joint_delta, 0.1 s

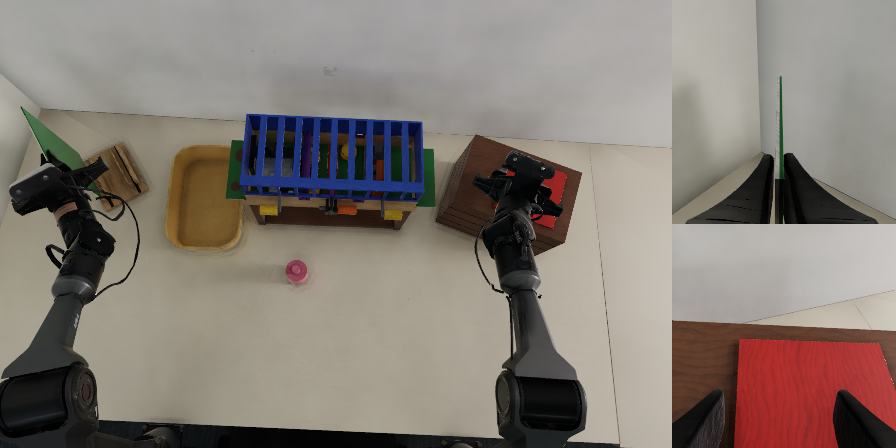R joints -1 114 -87 -55 27 60, 548 -381 185, 70 -38 -60, -38 -91 13, 60. L joints 14 109 -67 -42 -33 33, 506 508 242, 79 58 -18, 59 -81 1, 4. Camera 195 -3 1002, 28 -2 -96, 5 -100 3

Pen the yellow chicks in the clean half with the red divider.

R500500500500500500501 L501503502511498490496
